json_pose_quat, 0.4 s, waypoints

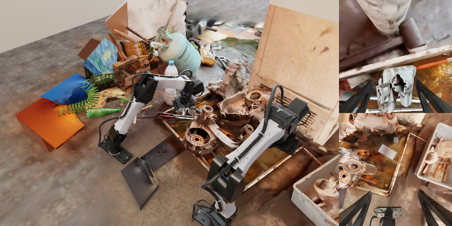R 273 -355 307, 48 1 -88, 2 -100 0, 92. L 457 203 59, 23 29 -93, 86 -51 6, 84. Camera -419 -396 969, 58 47 -67, 63 -78 0
{"right": {"position": [0.273, -0.355, 0.307], "rotation": [0.002, -0.968, -0.008, -0.249], "gripper": 0.092}, "left": {"position": [0.457, 0.203, 0.059], "rotation": [0.068, -0.851, -0.489, -0.176], "gripper": 0.084}}

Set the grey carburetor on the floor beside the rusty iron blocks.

{"left": {"position": [0.459, 0.205, 0.058], "rotation": [0.065, -0.855, -0.486, -0.172]}}
